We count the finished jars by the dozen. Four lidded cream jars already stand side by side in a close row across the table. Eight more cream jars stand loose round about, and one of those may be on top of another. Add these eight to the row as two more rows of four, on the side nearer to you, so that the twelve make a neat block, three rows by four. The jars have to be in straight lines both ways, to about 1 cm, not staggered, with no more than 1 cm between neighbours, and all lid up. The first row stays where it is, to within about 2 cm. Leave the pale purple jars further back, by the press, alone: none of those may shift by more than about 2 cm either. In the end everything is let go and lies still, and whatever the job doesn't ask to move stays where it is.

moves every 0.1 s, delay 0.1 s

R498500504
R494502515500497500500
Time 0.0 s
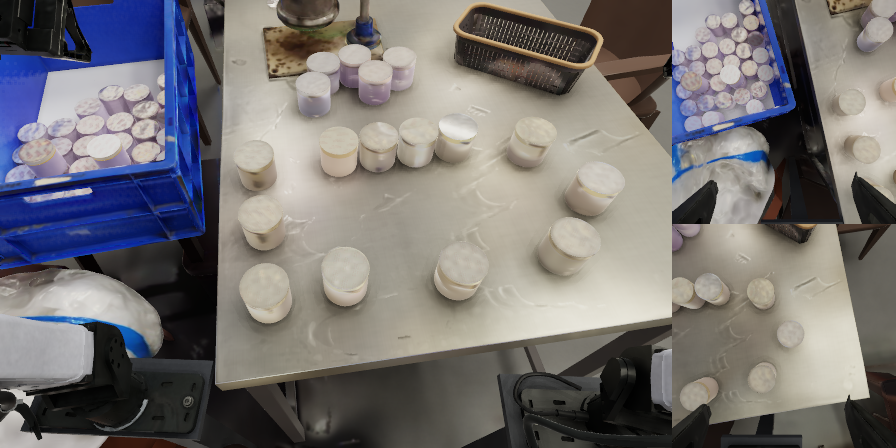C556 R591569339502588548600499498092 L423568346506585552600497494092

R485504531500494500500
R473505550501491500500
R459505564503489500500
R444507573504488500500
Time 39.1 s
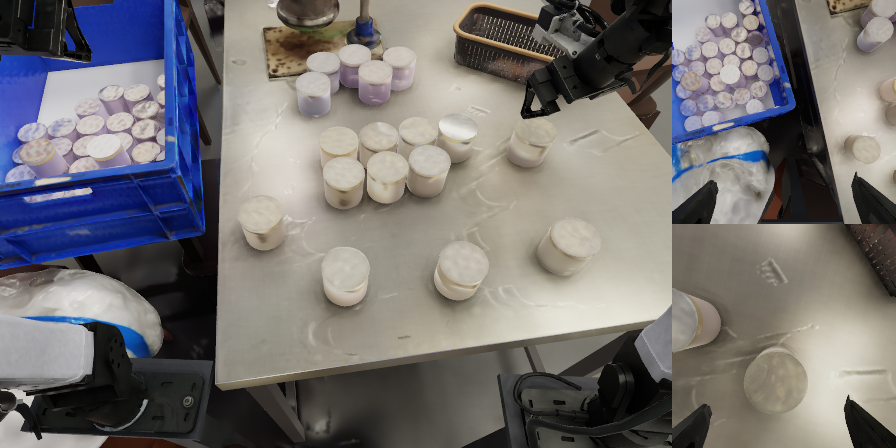C556 R580617382486592536591498541091 L423568346506585552600497494092

R498523493493501500500
R499514496496501499500
R499505499
R499501500
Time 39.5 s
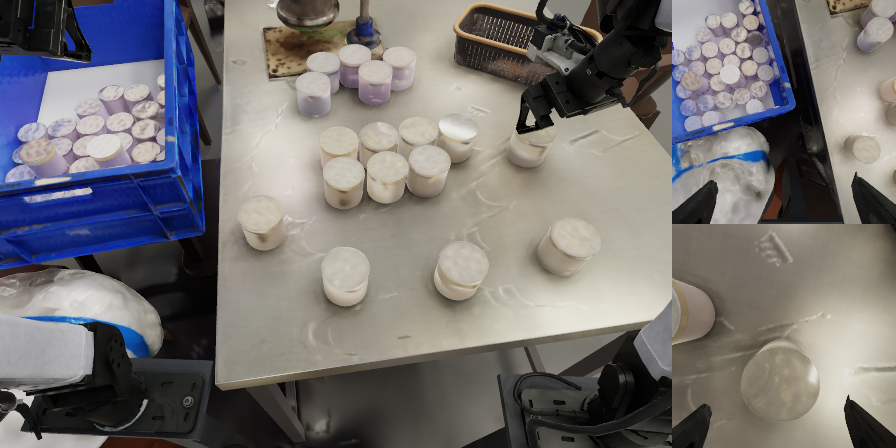C556 R580623380486594530592501539091 L423568346506585552600497494092

hold
hold
hold
hold
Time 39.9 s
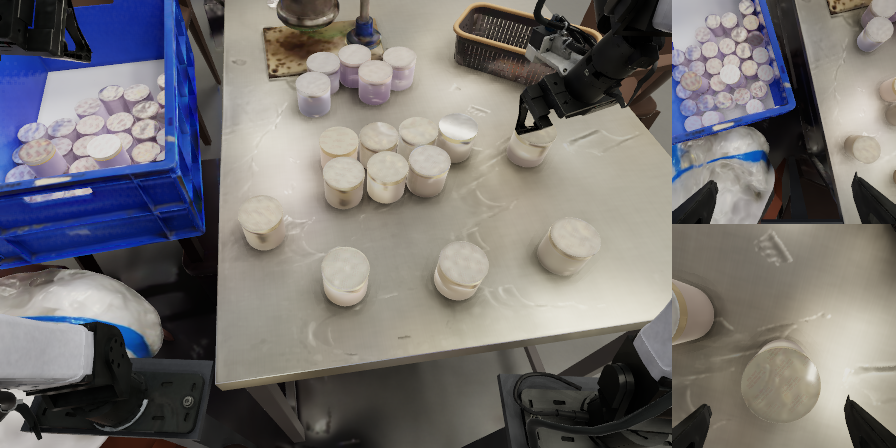C556 R580623380487595530592500539091 L423568346506585552600497494092

R499514501
R500527502
R500537499
R500540498497499501500
R500529498498499501494
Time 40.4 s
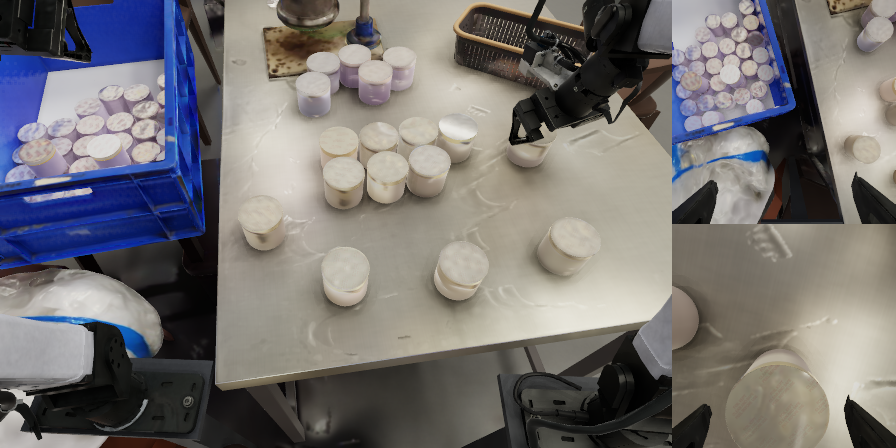C556 R580632381487594531592500539091 L423568346506585552600497494092

R500518498499499501494
R500506499500499500488
R500501501500499500488
R500500501500500500488
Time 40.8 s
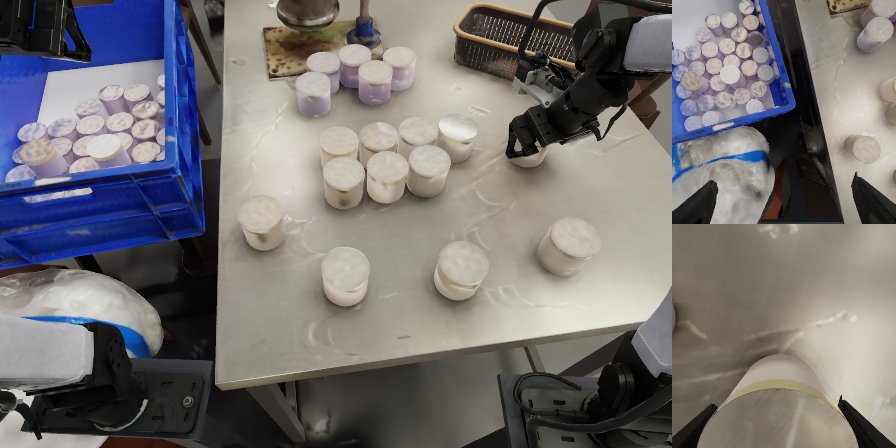C556 R580638380487595530592500539078 L423568346506585552600497494092

R501500501500500500488
R501500501500499500488
R500500501500499501488
R501477506503499500488
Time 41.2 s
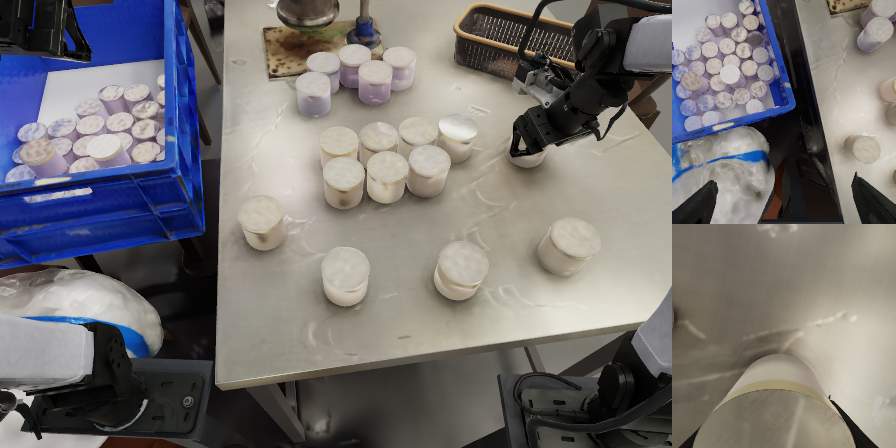C556 R580639380487595529592500539065 L423568346506585552600497494092

R501455512506499500494
R501441514507500500494
R502432517510500500494
R501441514508500500504
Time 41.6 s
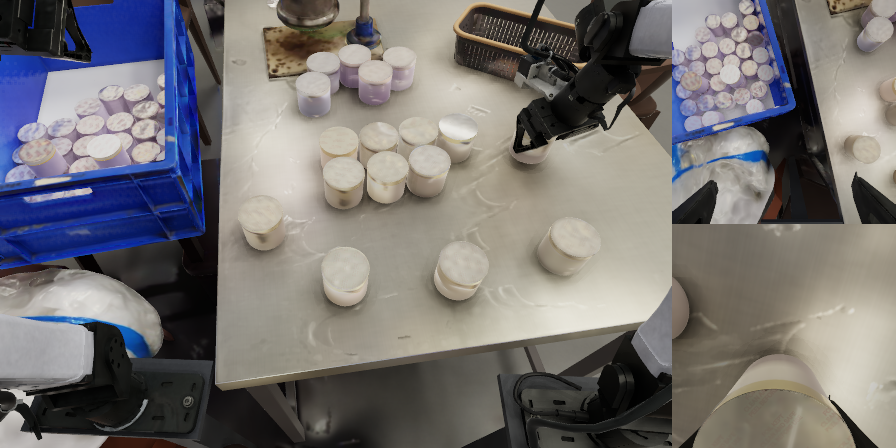C556 R580633379487596525592503539065 L423568346506585552600497494092

R501450510505499500500
R501460510506499500500
R501469511508500500500
R500476509507500500500
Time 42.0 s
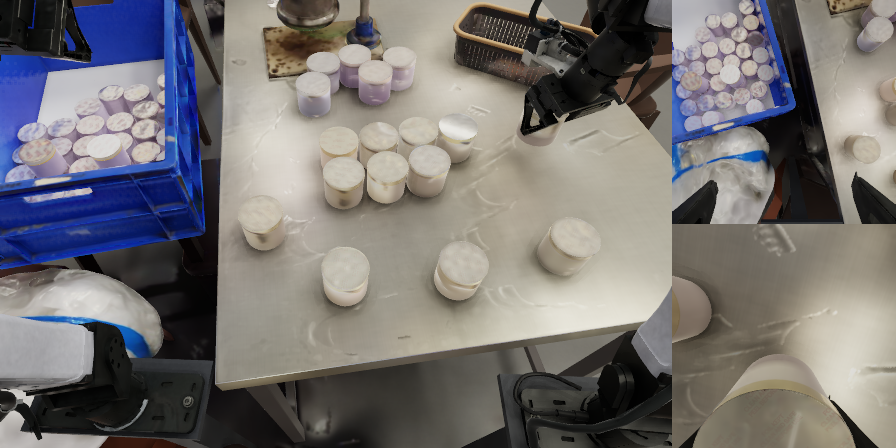C556 R580625380487596524592503539065 L423568346506585552600497494092

R500477508507500500500
R500477508507499500500
R500477508507499500500
R500477508507500500500
R500480506506500500500
R500485504504500500500
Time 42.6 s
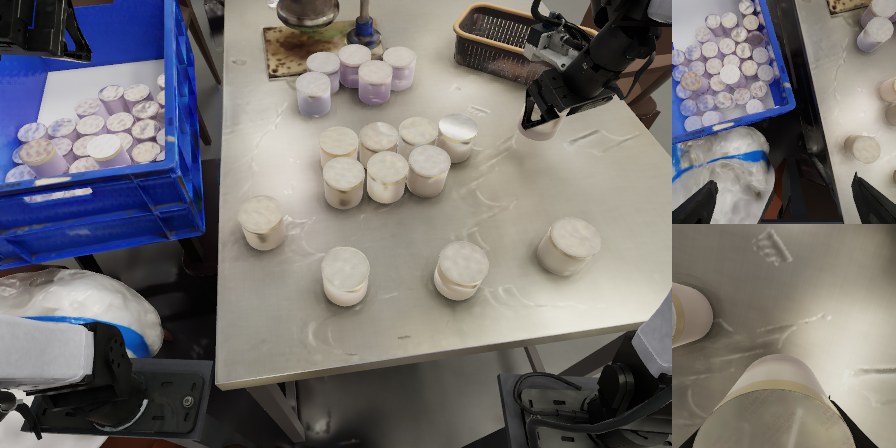C556 R580623381487596526592502539065 L423568346506585552600497494092

R500492502
hold
R499502499
R499502499
